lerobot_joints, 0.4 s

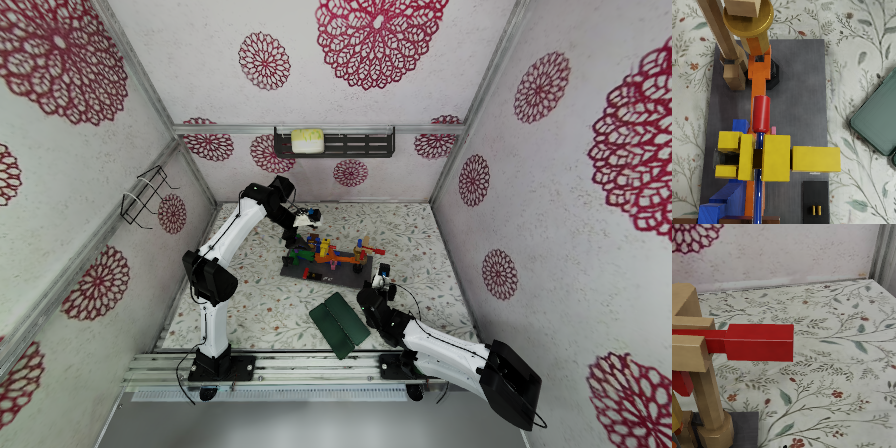R joints 50 53 16 10 62 24, 262 -217 171, 95 -22 -19, -23 -97 1, 0. L joints -25 120 129 -83 38 70, 353 21 247, -8 -65 -75, -98 18 -5, 86. Camera -118 -61 887, 64 -1 -77, -1 -100 0
{"right_j1.pos": 50.5, "right_j2.pos": 53.1, "right_j3.pos": 16.1, "right_j4.pos": 10.1, "right_j5.pos": 61.6, "right_j6.pos": 23.9, "right_grip.pos": 0, "left_j1.pos": -24.8, "left_j2.pos": 119.7, "left_j3.pos": 129.4, "left_j4.pos": -82.6, "left_j5.pos": 38.4, "left_j6.pos": 70.1, "left_grip.pos": 100}

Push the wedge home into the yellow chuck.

{"right_j1.pos": 50.1, "right_j2.pos": 53.4, "right_j3.pos": 15.2, "right_j4.pos": 12.0, "right_j5.pos": 59.4, "right_j6.pos": 23.3, "right_grip.pos": 0, "left_j1.pos": -25.2, "left_j2.pos": 121.6, "left_j3.pos": 130.1, "left_j4.pos": -82.7, "left_j5.pos": 37.3, "left_j6.pos": 71.1, "left_grip.pos": 100}
